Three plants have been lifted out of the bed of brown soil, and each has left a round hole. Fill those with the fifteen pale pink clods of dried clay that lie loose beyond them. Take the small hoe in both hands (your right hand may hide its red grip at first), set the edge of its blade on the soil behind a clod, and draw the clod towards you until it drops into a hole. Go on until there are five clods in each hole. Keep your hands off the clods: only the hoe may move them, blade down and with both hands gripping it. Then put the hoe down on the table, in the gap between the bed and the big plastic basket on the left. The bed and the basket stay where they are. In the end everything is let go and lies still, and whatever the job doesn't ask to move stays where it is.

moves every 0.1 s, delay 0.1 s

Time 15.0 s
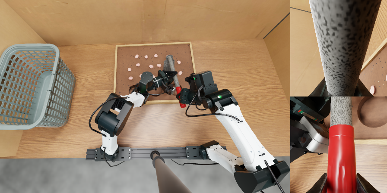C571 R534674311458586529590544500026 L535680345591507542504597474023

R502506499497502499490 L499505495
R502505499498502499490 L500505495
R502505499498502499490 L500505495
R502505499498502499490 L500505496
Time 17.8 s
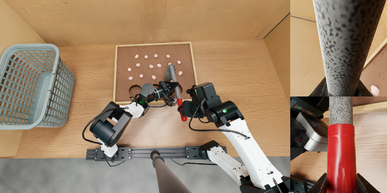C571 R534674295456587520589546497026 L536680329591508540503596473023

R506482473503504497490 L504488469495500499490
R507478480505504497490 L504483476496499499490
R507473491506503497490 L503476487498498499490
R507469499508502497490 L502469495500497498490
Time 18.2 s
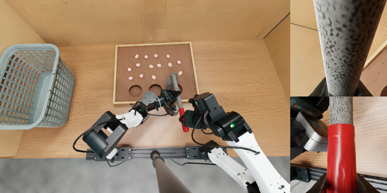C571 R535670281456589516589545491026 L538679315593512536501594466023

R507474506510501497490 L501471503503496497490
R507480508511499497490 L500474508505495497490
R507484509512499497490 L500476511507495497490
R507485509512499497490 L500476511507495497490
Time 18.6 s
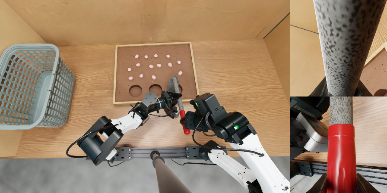C571 R535666279457589513589544488026 L538678312593515534499592460023

R507485509512499497490 L500476511508495497490
R507485509512499497490 L500476511508495497490
R507487509512499497490 L501478511507495497490
R506489509510499498490 L501482510506496498490
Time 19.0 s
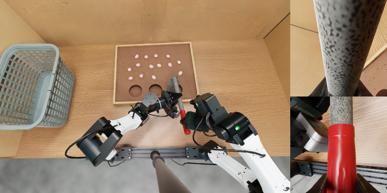C571 R535665279458590515589544489026 L538676312593514535500592461023

R505492507508500499490 L501487507504497498490
R503495506505500499490 L500493504502498499490
R502498504503501500490 L500497502
R501499504
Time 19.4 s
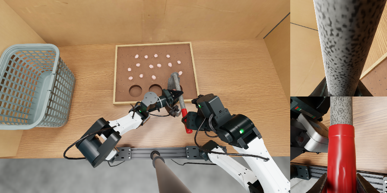C571 R536663280459589520590543493026 L539672314592511537502594466023

R501499503
hold
hold
hold
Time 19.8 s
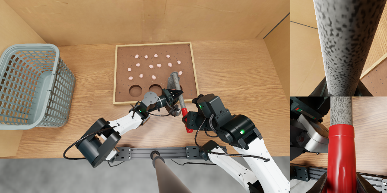C571 R536663280459589521590543495026 L539672315592511538503594466023

hold
hold
R499493504 L500492504
R499486509 L500484509
R496486531501501500490 L497483531503501499490
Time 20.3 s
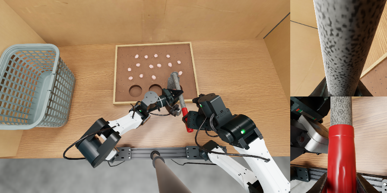C571 R537662281459589522590543494026 L539672315592512538503594465023

R494491551 L495486551504501499490
R492502567502501500490 L495496568505502500490
R492510573502502501490 L496504574506503500490
R491515574502502501490 L497507575507504500490
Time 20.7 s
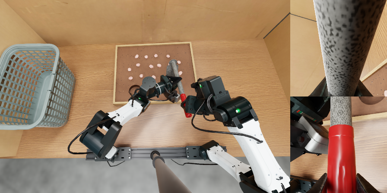C571 R535658299460588527591542496026 L537667333591510540504595468023

R491517574502502502490 L497508574507505500490
R490516574502502502490 L496507575507505501490
R490516574501501502490 L496507575507504501490
R491518565500500502490 L497510565507504500490
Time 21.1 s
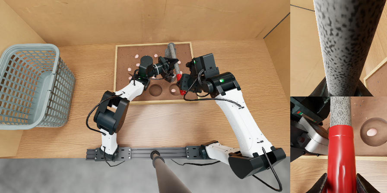C571 R533662326461586534591542496026 L536669360592508538503596473023

R492522555500500502490 L497514556506503500490
R493527536498500503490 L499521536505504500490
R494529522497500503490 L500525522504503500490
R495530509496499503490 L500526510503503500490
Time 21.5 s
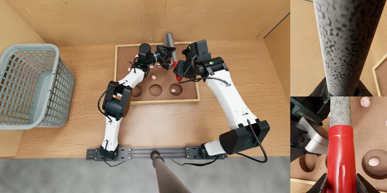C571 R531668344462585537591542497026 L534673378592506538503597476023

R496532503496499503490 L501528504503503500490
R497534497496500503490 L503531498502503501490
R497535494495500503490 L503533495501504501490
R498528484494500503490 L504527485501504501490
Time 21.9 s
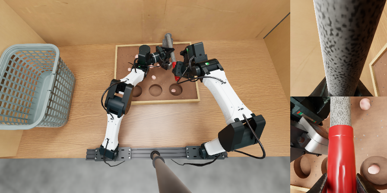C571 R531674346462584539591541499026 L534679381592505539504597478023

R500521475494500503490 L505520476500503501490
R503512464494500503490 L506513464
R504508454492500503490 L507511455497503501490
R506505447492499503490 L508510448496502501490
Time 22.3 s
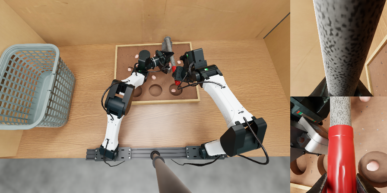C571 R532677341461584538591542501026 L534682376591504541505598479023

R507504444492499503490 L508509444496502501490
R507504442492499503490 L508509443496501501490
R507503443492498502490 L507509444496500501490
R507503444493498502490 L507508445495500501490
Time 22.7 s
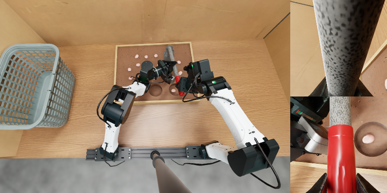C571 R535676324460586533591542501026 L536681359591505542505597477023

R507503445493497502490 L507508446495499501490
R508502447493497502490 L507508447495499501490
R508501448493496502490 L506508448495498501490
R509501449493496502490 L506508449495497501490
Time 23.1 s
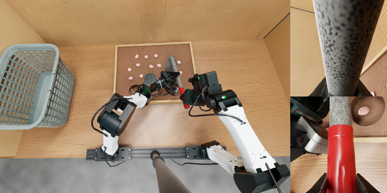C571 R539673308460587528591542501026 L540680342590506543506596473023

R510501450493495502490 L506508450495497501490
R510500453493495502490 L506506453495496502490
R509499456494495502490 L505505456495496502490
R507496462495495502490 L503501463496496502490
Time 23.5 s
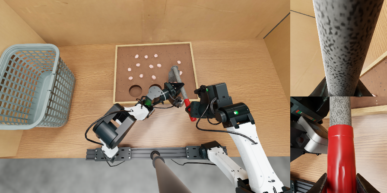C571 R544671292460589523591541501026 L543679326589508546508595469023

R505494468496496502490 L501497469498496502490
R501486479497496502490 L499488479499497501490
R499477487498496501490 L497479488
R497473503499498501490 L498472503502499501490
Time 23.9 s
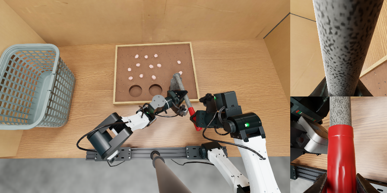C571 R546666282459589519591542501026 L546676316588511546507593465023

R497472516500500501490 L500470516503501501490
R492484539502506502490 L504480540504508501490
R487496556503512503490 L505492558506514501490
R480508567501519503490 L507504568506521500490
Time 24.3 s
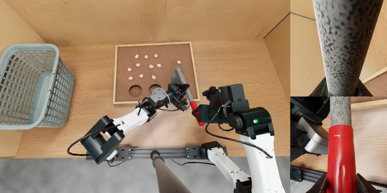C571 R547658287459588523591541502026 L546667321588510546506594466023

R474515568498524503490 L507512566505527500490
R472517569498526503490 L508511563506530500490
R471516571498526504490 L508508562507530499490
R477519561497521504490 L507511553506525499490
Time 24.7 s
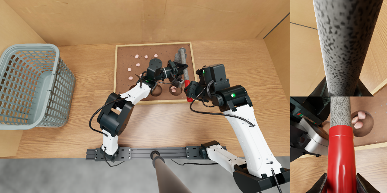C571 R540661317468586541590541483026 L547668351597508525499596471023

R481522551497516504490 L506515543505521498490
R487526531496511504490 L505520526504515498490
R489528518496506504490 L503523515504511498490
R490529506495503505490 L500524504503508499490
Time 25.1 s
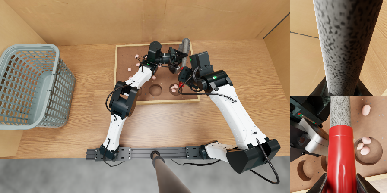C571 R537666334475585547587541471026 L549672367599507510496596473023

R490533499495502505490 L499528498503507499490
R490535494494502505490 L499531493502506500490
R490536492494502505490 L499532490502506500490
R489528483493501505490 L497526481501506500490
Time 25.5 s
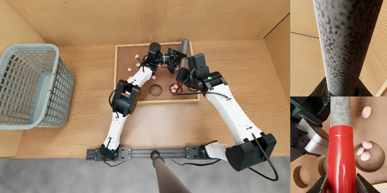C571 R536672337476585548586541471026 L549678369599506509496597475023

R490522474493501505490 L497519473501505500490
R490514463493501505490 L496513462500505500490
R490510454492501506490 L494512454498504501490
R490508447492500506490 L493511447497504502490
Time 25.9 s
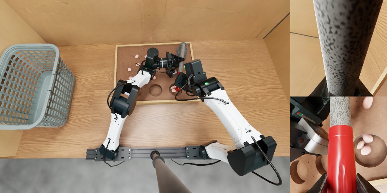C571 R534676332475585547587541472026 L547681364599505511498597476023

R490506442492500505490 L493510442496503502490
R489505442491500505490 L492509441496503502490
R489503443491500505490 L491508443495503502490
R489503444491500504490 L491508444495503502490
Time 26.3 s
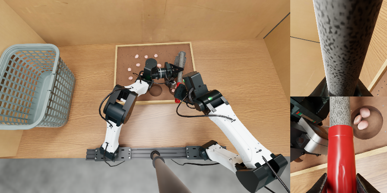C571 R532674315473586543587542472026 L544680348599506512497596474023

R490503445492500504490 L491507444495503502490
R490503445492500504490 L491507445495503502490
R490502446492500503490 L491507445495502501490
R490500450492501503490 L492504449495502501490
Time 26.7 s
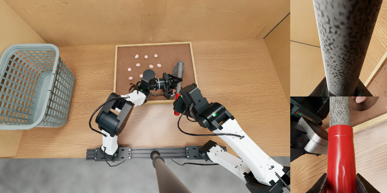C571 R529672299470587539586542471026 L541679332599508513496595470023

R491497454492501503490 L492502453495503501490
R492493462493502502490 L494495461496503501490
R493487468495501502490 L495489467497503501490
R495483478496501501490 L497482477
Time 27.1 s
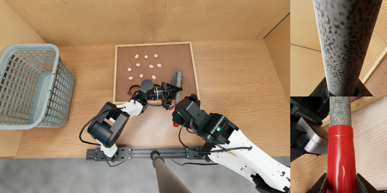C571 R527669287469589535586542469026 L538678319599510512495594466023

R497481485 L498479485
R498488490 L499485491
R497496494 L500493493
R498501495 L501498494
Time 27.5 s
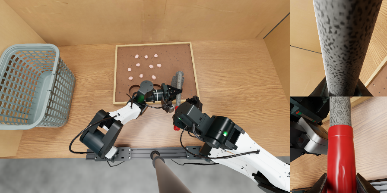C571 R527663283469589534585542469026 L538672315599511512494594465023

R498502495 L501499494
R498502495 L501499494
R498502495 L501498494
R498502495 L501499495
R499502496 L500499496
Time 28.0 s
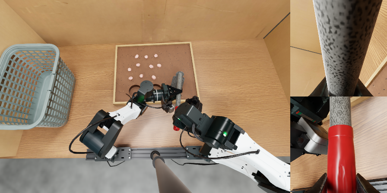C571 R526663283469589534585542468026 L538672315599510511494593465023

R499502497 L500499497
R499502497 L499499498
R499502497 L499499498
R499502497 L499499498
